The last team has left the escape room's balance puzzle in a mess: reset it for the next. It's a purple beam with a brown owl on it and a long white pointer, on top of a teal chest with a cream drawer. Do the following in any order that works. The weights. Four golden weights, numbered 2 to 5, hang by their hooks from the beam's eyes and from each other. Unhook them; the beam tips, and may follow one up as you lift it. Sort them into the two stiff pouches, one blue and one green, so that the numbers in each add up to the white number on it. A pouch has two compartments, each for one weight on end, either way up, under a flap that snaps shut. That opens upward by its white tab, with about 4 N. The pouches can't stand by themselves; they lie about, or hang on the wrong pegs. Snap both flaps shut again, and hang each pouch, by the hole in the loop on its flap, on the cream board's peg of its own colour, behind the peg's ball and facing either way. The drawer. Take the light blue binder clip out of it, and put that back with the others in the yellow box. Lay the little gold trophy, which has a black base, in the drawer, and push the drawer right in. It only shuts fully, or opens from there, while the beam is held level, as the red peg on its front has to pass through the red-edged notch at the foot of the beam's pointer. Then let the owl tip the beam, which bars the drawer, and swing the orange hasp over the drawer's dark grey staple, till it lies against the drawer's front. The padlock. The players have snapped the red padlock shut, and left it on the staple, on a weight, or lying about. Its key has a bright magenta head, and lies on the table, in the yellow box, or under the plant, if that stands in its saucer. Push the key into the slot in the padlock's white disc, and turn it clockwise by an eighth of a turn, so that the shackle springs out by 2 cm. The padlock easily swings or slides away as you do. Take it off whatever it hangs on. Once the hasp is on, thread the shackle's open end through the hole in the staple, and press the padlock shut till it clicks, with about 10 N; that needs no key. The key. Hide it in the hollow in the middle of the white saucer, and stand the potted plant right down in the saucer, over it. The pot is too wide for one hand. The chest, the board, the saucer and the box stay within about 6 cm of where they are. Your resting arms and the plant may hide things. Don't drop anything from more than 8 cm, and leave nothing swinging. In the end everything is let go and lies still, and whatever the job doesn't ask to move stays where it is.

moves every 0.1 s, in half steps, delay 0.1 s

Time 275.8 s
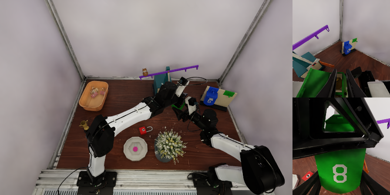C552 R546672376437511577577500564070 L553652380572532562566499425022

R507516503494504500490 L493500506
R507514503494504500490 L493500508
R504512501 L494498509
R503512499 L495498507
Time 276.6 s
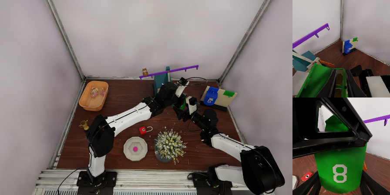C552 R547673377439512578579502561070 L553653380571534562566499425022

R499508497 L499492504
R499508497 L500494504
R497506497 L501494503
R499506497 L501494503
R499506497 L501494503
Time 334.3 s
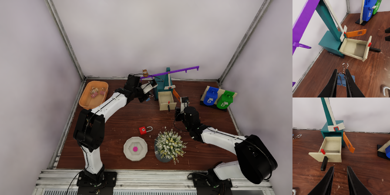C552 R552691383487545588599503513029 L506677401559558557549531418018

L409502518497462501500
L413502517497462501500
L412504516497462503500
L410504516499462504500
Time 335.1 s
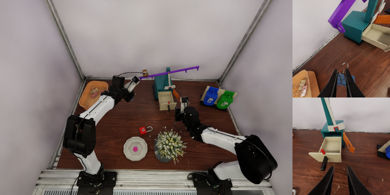C552 R552691383487545588599503513029 L478679405535561571574529439018

L408510509497462503500
L408510509495462502500
L410508509497464503500
L408510509495462502500
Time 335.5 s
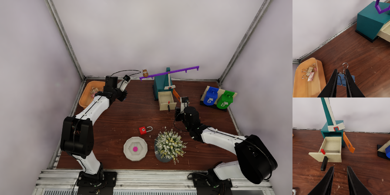C552 R552691383487545588599503513029 L464680407521563575583528452018

L407512506494462504500
L410514503494462504500
L408516504492462503500
L406518503492462503500
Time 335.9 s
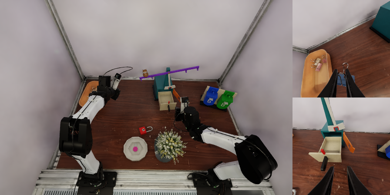C552 R552691383487545588599503513029 L451680409508564577590528467018

L408520504492462503500
L407524506492462503500
L408530511490464504500
L407536512490464504500
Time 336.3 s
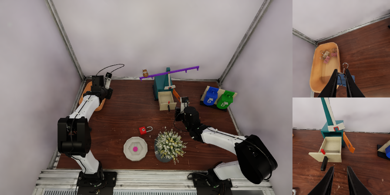C552 R552691383487545588599503513029 L435682410493565576595528484018

L407542517490464504500
L413544517492466503500
L424542517494470504500
L437532518497474503500
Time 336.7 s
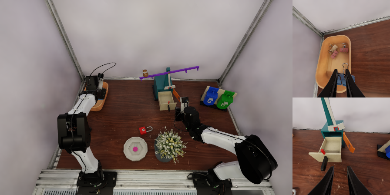C552 R552691383487545588599503513029 L423687411482568571596528497018

L450524519499478504500
L455518521500482504500
L460518520500484504500
L463518518500486504500
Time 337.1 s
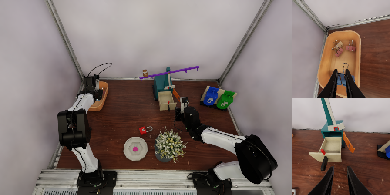C552 R552691383487545588599503513029 L416692412476570568596528505018

L469518518500486504500
L472514517500488504500
L474514517500488504500
L473514515501488503500
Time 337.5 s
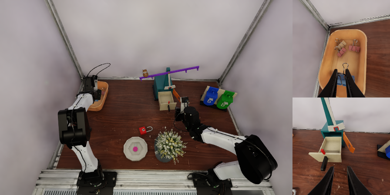C552 R552691383487545588599503513029 L413694413474570567595529508018

L473514515500488504500
L477512515499490504500
L482510512499492504500
L487508512499494502500
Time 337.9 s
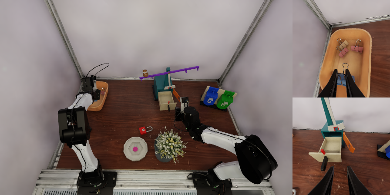C552 R552691383487545588599503513029 L411695413472570566595529510018

L487508510499494504500
L487508510499494504500
L487508510499494504500
L491508507
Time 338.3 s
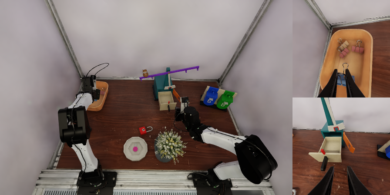C552 R552691383487545588599503513029 L410695414471569566595529511018

L494506504
L497500501
L499498502
hold
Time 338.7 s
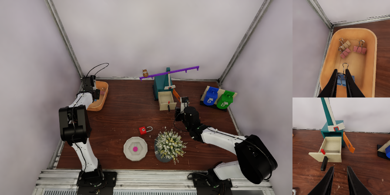C552 R552691383487545588599503513029 L409696414469570565594530513018

hold
hold
L499520502
L496542505
L494562504
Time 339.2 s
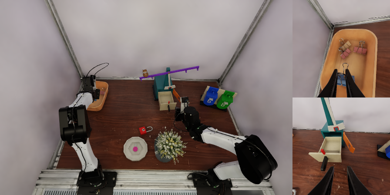C552 R552691383487545588599503513029 L409696415468569565594531513018

L494580498
L492586493
L491580494
L493554497
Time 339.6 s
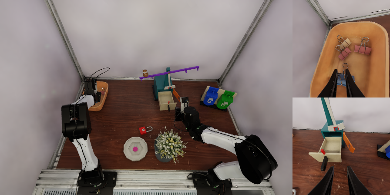C552 R552691383487545588599503513029 L408706416468569565594531514018

L497530497
L500512496501504498517
L503510493501504498517
L503514488496504499511
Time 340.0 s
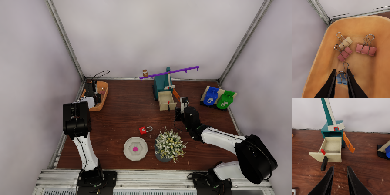C552 R552691383487545588599503513029 L407709418467568566594531515034

L503516486
L503516486494504498500
L504510489
L505486487
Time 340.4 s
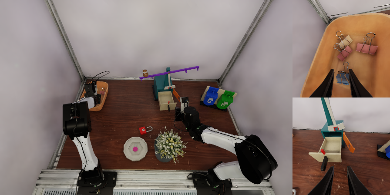C552 R552691383487545588599503513029 L407711416468569565594530514035

L507460488
L509436484
L509414482
L510406485
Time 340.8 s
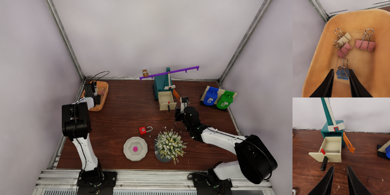C552 R552691383487545588599503513029 L407709414469571564595530513035

L510408485
L510432491
L508452497
L506468500
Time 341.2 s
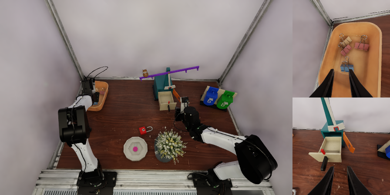C552 R552691383487545588599503513029 L408699411469570564595530513035

L506474502
L504470506
L503468508506500502500
L501468507506498502500
